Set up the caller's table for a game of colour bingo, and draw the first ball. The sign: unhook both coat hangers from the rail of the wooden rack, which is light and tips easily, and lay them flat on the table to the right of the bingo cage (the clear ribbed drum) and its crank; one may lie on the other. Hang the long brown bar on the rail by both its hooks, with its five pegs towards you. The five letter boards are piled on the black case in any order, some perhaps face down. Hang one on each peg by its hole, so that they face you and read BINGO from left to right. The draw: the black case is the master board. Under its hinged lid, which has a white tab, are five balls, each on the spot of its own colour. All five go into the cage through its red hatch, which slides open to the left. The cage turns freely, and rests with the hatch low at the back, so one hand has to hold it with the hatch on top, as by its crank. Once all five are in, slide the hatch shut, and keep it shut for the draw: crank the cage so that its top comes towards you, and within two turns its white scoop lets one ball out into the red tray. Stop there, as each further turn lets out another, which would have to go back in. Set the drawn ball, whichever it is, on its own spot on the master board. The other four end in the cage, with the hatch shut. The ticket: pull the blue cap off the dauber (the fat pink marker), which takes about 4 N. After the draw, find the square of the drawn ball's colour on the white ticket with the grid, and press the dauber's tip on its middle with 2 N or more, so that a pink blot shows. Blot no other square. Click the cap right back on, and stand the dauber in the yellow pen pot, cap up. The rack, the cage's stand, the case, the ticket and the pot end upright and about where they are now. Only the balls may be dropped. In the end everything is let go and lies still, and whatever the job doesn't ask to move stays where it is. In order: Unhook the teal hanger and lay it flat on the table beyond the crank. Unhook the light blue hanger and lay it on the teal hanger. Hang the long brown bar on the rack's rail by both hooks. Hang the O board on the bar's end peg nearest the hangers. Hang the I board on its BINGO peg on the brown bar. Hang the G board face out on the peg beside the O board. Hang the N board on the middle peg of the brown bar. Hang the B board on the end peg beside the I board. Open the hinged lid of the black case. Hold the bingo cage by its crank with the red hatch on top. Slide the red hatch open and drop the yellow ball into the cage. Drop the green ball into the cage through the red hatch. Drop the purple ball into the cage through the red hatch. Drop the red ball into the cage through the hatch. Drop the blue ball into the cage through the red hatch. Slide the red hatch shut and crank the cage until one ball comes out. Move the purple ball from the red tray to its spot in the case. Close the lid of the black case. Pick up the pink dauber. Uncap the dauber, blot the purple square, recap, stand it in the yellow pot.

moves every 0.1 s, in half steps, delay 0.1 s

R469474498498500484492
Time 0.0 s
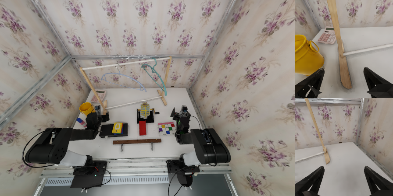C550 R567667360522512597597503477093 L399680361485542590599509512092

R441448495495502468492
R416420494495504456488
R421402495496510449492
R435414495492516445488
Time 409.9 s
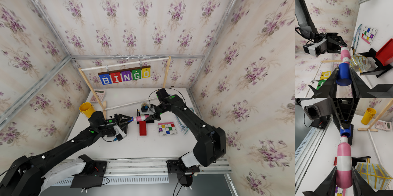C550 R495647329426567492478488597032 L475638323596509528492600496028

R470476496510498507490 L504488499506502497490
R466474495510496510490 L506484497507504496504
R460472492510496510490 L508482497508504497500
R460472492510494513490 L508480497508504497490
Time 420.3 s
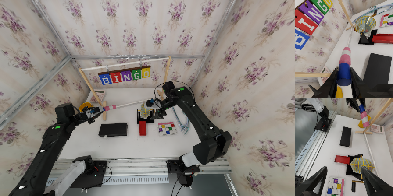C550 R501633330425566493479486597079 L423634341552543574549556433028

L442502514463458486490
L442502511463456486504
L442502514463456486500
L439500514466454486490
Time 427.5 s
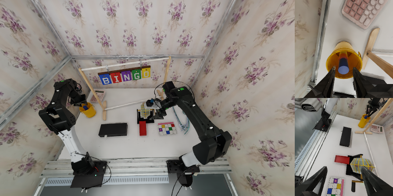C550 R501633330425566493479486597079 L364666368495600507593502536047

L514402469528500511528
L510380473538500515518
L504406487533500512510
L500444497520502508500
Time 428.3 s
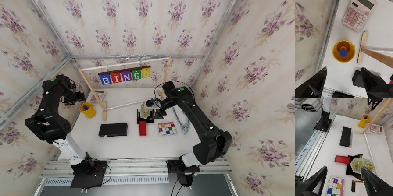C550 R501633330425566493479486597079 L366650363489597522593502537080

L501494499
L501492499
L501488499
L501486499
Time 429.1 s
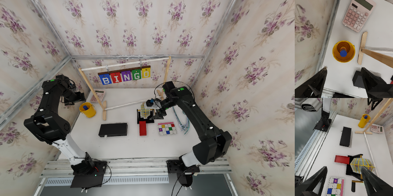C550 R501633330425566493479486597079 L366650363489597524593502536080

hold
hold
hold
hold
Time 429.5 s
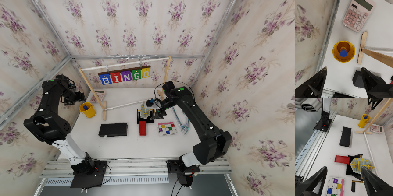C550 R501633330425566493479486597079 L366650363489596524593502536080

hold
hold
hold
hold
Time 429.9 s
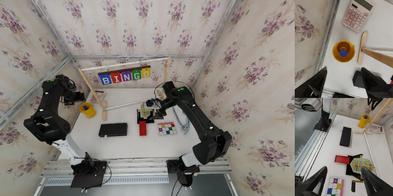C550 R501633330425566493479486597079 L366650363489596524593502536080

hold
hold
hold
hold
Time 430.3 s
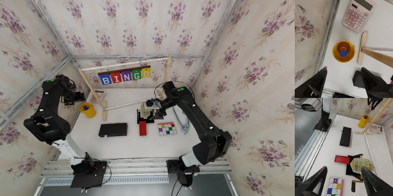C550 R501633330425566493479486597079 L366650363489596524593502536080

done
